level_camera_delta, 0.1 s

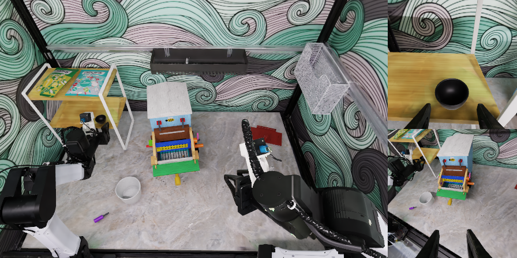R 94 473 253, -46 51 72, 88 20 43, 34. L -397 695 615, 0 15 99, 100 0 0, 58. Camera 885, 0 76 65, 100 0 0

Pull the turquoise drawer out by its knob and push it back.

R500500500500500500501 L499491480503500500501
